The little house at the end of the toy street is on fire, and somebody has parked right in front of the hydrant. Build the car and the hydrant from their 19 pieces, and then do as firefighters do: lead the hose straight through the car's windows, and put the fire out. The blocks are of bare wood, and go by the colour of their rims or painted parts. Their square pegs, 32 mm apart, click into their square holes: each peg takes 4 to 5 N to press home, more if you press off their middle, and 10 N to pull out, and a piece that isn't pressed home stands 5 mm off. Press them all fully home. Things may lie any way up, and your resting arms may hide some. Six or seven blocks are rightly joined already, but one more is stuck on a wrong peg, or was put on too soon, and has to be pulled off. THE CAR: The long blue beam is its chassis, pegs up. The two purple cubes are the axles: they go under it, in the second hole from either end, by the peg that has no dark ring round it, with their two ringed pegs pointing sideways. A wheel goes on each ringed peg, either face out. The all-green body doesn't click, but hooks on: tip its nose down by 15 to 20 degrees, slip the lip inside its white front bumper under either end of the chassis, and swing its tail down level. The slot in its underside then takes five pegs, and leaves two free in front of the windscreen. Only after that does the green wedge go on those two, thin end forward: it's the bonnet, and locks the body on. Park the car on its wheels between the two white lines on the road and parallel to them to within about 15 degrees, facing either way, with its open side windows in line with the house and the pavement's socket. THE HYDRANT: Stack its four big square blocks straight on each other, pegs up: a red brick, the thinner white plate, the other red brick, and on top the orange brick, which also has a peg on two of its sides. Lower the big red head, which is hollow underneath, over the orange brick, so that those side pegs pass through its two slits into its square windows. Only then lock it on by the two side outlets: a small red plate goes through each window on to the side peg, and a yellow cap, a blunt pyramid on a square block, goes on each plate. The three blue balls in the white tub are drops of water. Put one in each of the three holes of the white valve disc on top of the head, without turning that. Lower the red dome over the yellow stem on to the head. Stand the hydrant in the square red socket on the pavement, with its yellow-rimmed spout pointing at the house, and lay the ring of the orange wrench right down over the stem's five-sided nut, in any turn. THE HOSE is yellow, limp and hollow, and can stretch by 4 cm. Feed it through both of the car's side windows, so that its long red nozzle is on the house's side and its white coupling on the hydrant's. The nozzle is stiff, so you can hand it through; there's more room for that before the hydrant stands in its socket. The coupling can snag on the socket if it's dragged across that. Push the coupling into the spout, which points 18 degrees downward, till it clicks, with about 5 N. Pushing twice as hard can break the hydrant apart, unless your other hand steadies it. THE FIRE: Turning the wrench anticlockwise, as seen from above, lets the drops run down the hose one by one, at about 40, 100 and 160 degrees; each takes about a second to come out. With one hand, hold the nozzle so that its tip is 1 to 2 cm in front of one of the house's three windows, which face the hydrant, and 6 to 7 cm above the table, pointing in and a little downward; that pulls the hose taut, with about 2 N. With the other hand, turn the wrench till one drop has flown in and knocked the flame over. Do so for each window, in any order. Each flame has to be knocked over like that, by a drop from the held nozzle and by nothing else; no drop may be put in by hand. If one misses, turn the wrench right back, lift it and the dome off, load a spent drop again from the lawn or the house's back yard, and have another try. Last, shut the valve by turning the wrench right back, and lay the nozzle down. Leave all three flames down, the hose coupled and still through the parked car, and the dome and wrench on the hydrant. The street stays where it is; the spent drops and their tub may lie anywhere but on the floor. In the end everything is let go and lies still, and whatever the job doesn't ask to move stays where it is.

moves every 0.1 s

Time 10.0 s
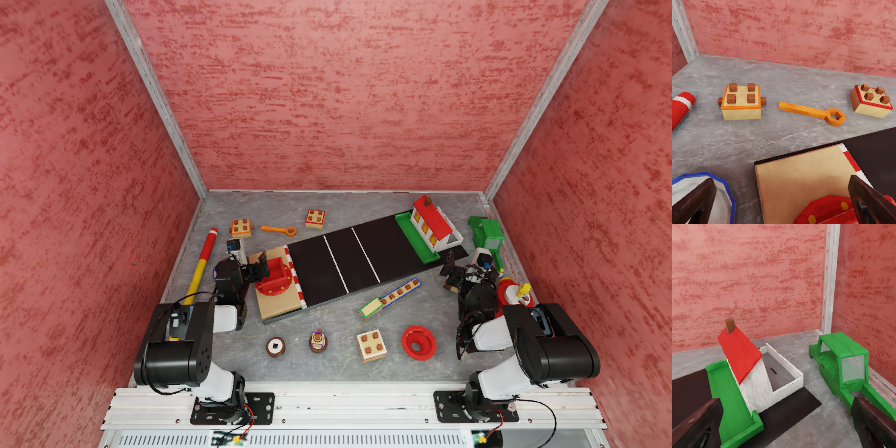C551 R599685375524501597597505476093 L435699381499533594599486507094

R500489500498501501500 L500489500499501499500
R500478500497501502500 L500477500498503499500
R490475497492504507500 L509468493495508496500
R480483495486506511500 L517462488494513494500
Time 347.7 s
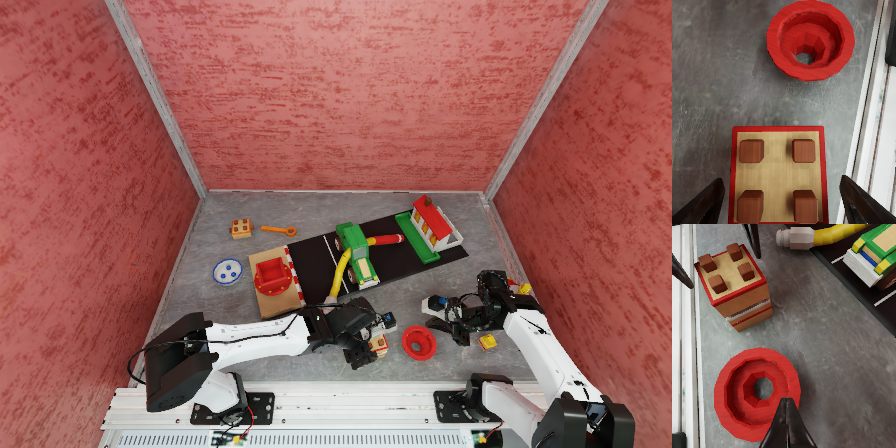C551 R562698326432571517523498597000 L524699316555582518532499405082

L463461503497485501500
L458479513496484503500
L456498519495484506500
L455506525495484506500
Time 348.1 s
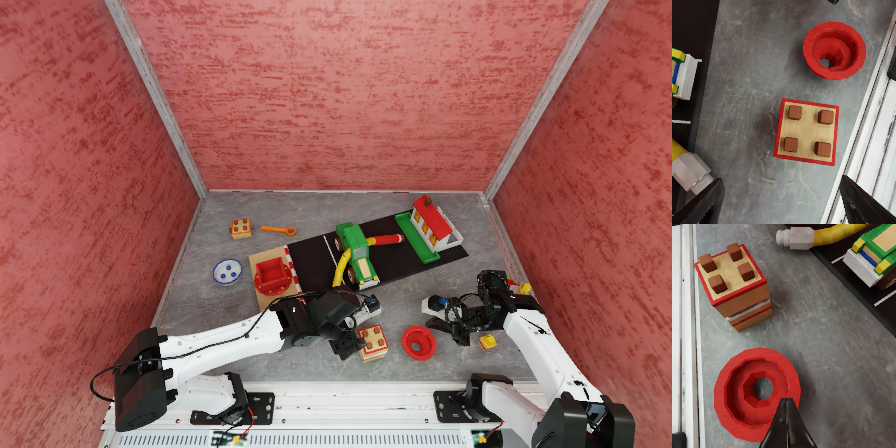C551 R562698326432571517523498597000 L514690321552582525546497411082

L459507526496486505500
L460508527496487503500
L471509516497492503500
L472510514496493502500
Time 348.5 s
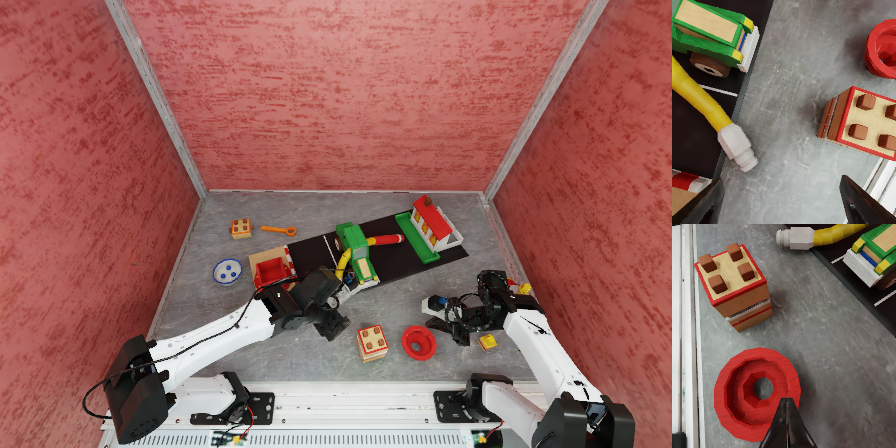C551 R562698326432571517523498597000 L503690331545584531560497420082

L472510515496493502500
L466510522496491502500
L474509514497494502500
L475509513497495502500
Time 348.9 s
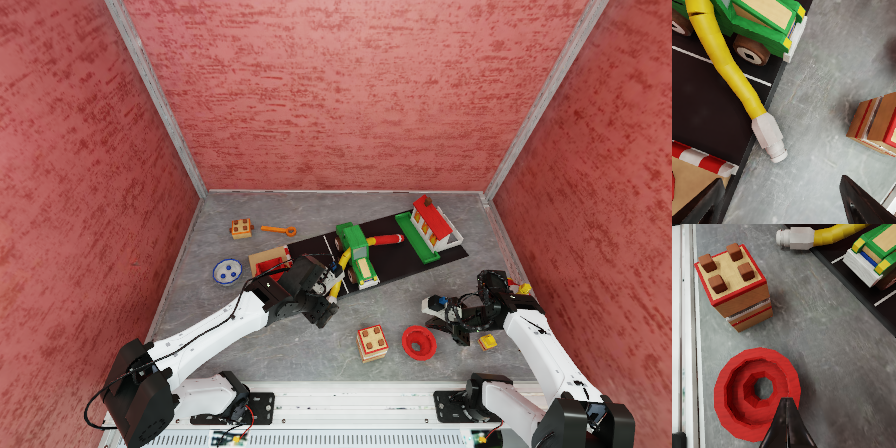C551 R562698326432571517523498597000 L495691339541585534569496428082

L474510515496494502500
L468511522496491502500
L477509515496494502500
L479508515497494501500
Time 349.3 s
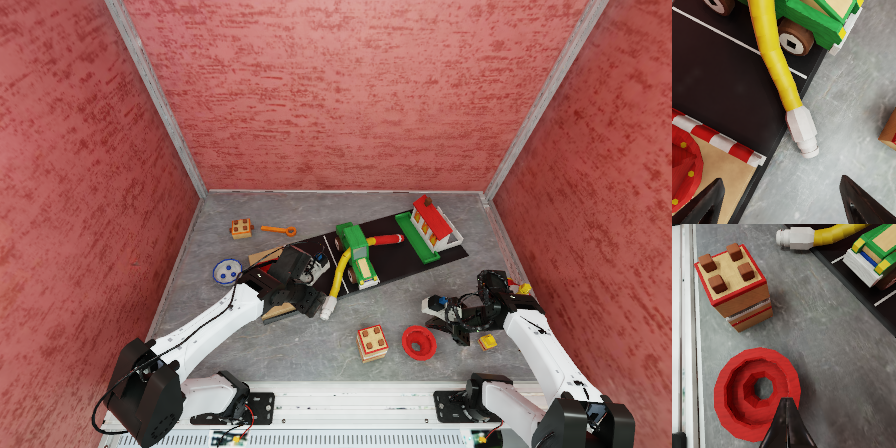C551 R562698326432571517523498597000 L486693346535587536577496436082

L477505519497494500500
L471504527497491500500
L480502520498494500500
L482502519498495500500
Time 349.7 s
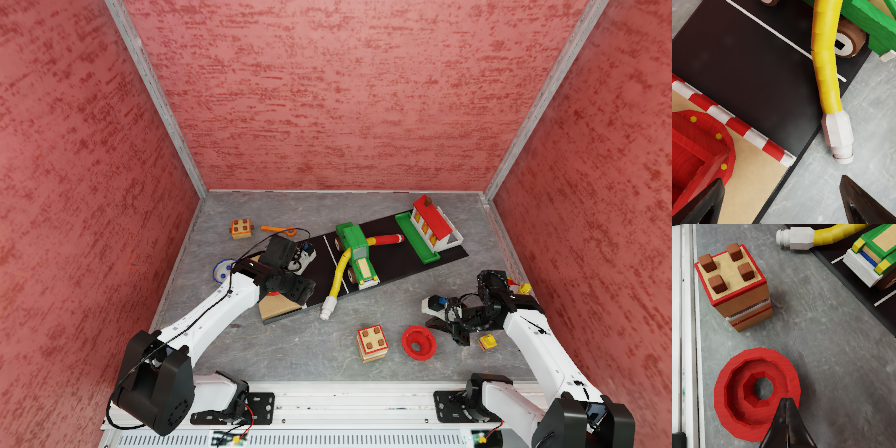C551 R562698326432571517523498597000 L477695353530588538584495445082

L479502520498494500500
L472503527498491500500
L479503519498493500500
L481503519498494500500
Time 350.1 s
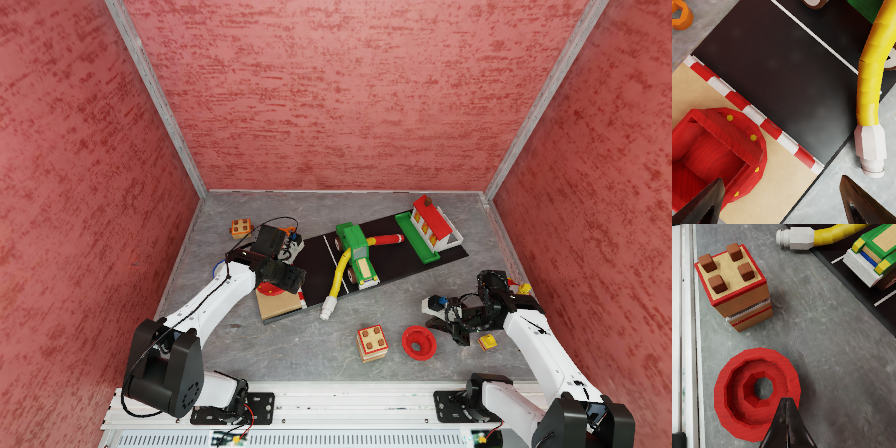C551 R562698326432571517523498597000 L469695361525589539589495455082

L479503522498493500500
L471503528498490500500
L478504519498493500500
L479504519498493501500
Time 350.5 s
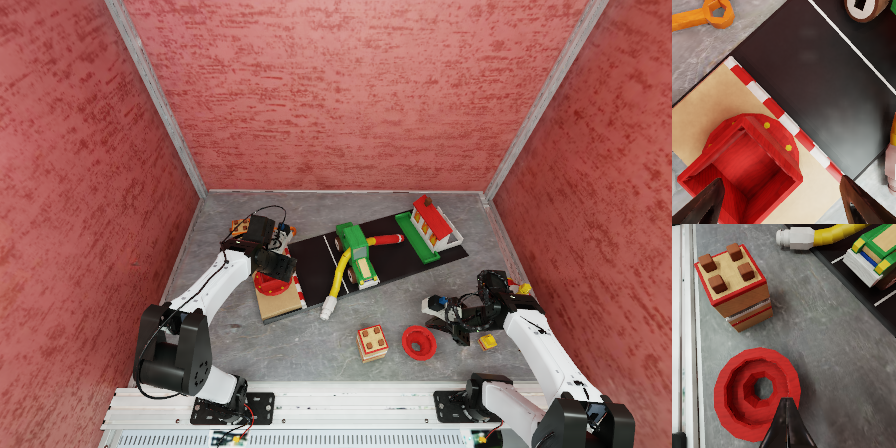C551 R562698326432571517523498597000 L462696369521589540593494464082

L477503522498492501500
L470504529497489501500
L475504519498491501500
L476505517497491501500
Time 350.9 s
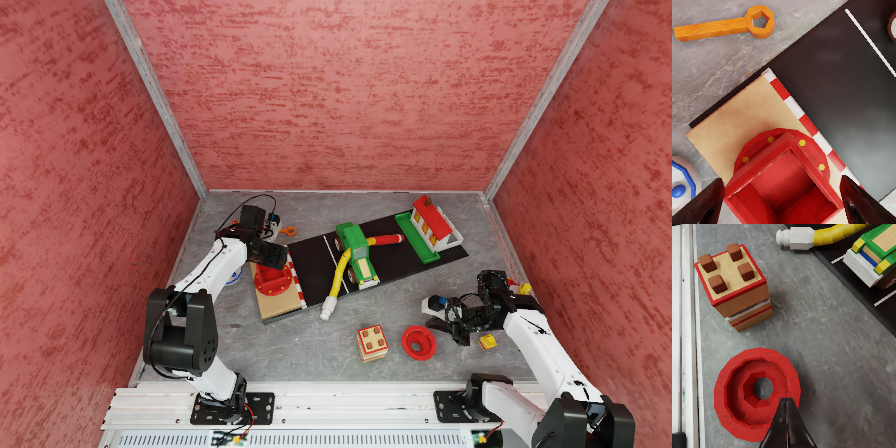C551 R562698326432571517523498597000 L454697377516590540596495473082

L475505519497490501500
L469505528497488501500
L475506519497490501500
L475507517496490501500
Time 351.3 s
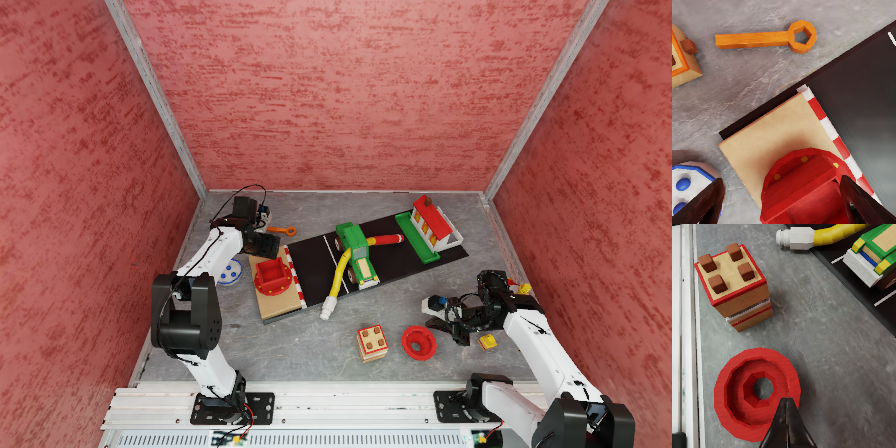C551 R562698326432571517523498597000 L447697385511591541598496483082

L474506518496489501500
L468506525496487501500
L463508527496485501500
L464509525495485501500
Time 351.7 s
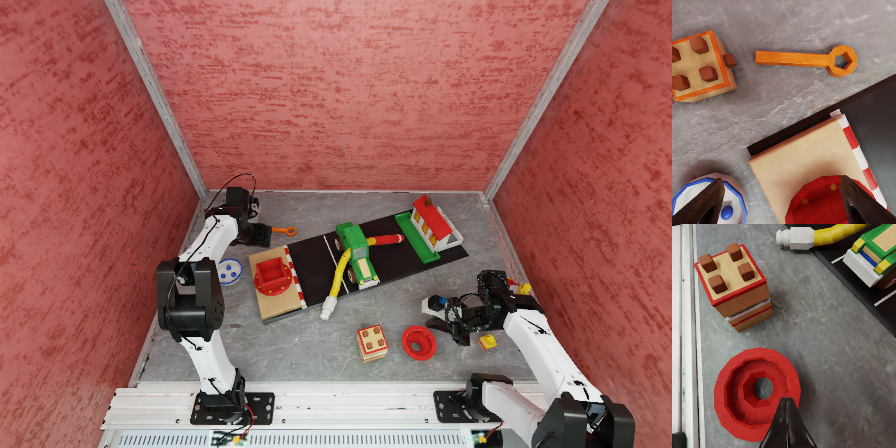C551 R562698326432571517523498597000 L437698395505591541600497496082

L469508521495487501500
L470508520495487500500
L471509517494487500500
L474509514495489500500
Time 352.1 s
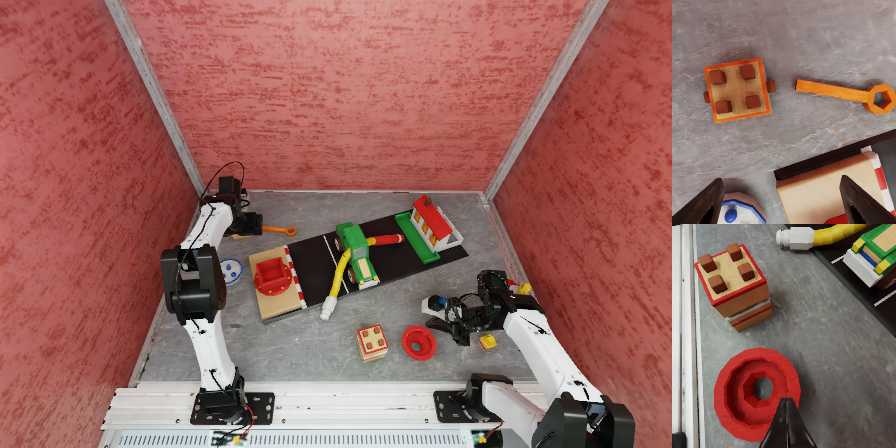C551 R562698326432571517523498597000 L428699405499592540600497508082

L477510510494490500500
L482510506494492500500
L484510505495492500500
L486510503495493500500
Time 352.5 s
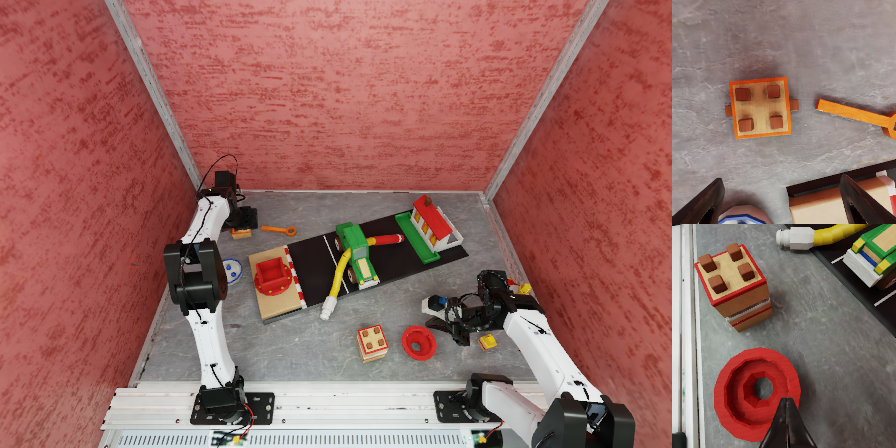C551 R562698326432571517523498597000 L423699409496592538599498516082

L489510499495495500500
L490511499496496500500
L492512498496497500500
L492513500497497500500
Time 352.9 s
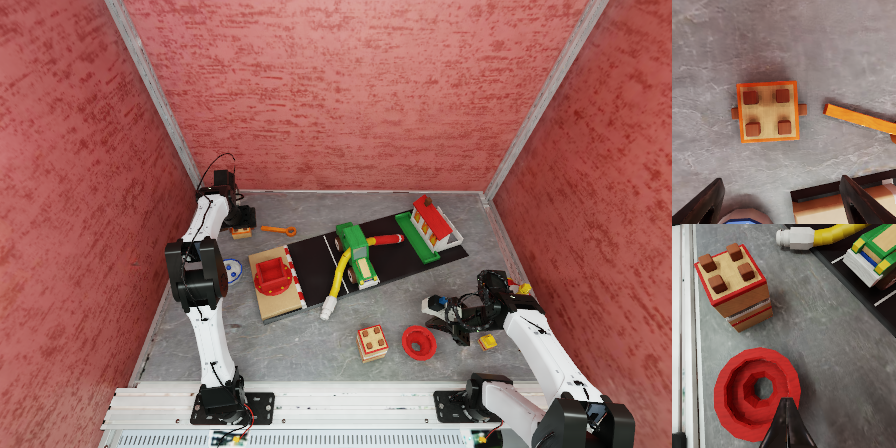C551 R562698326432571517523498597000 L422701411495593536598498518082

L491514502497497500500
L491514502497497500500
L492512501498497500500
L493509499498497500500
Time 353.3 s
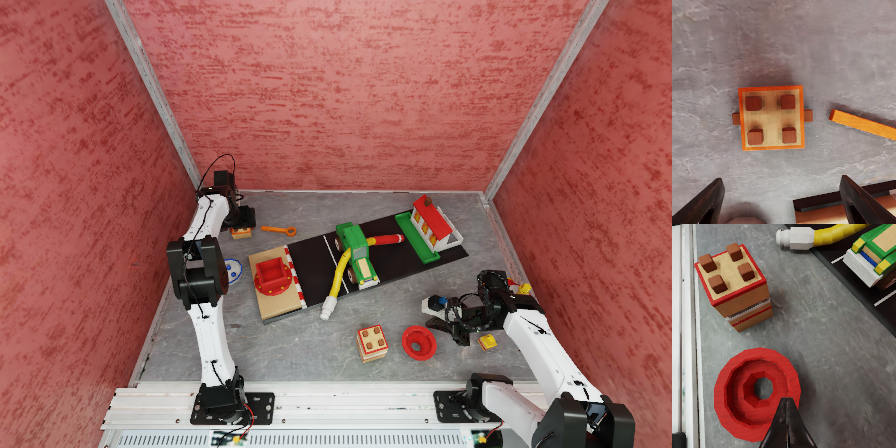C551 R562698326432571517523498597000 L420703412495593536598498520082

L495507498498498500500
L495507498
L495507498
L495507498
L495507498
L495507498
L496506498
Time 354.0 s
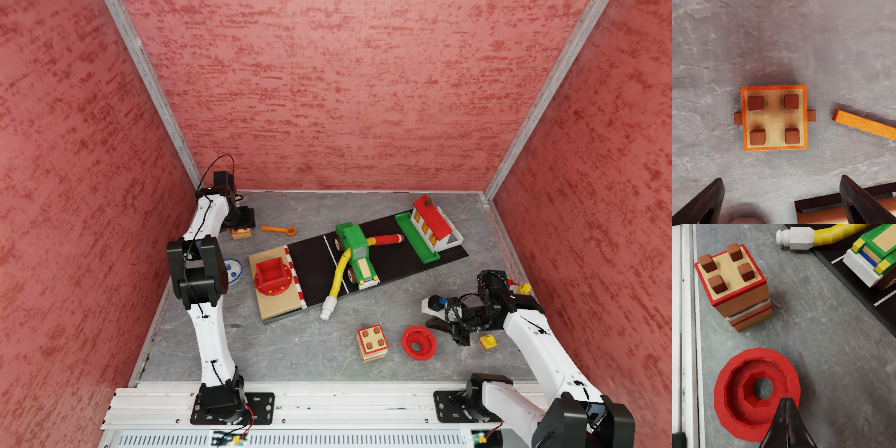C551 R562698326432571517523498597000 L420704412494594535598498521082

L497504498
L499502499
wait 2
L499506501
L498512503499500501500
